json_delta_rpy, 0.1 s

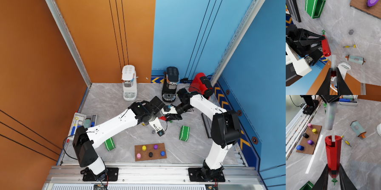R 302 -93 131, -17 69 -70, 97 25 1, 24. L 272 -4 213, 47 -27 -84, -32 83 -46, 13. Camera -123 59 877, 64 1 -76, 1 -100 0

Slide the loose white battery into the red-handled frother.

{"right": {"grip": 0.01}, "left": {"grip": 0.00}}
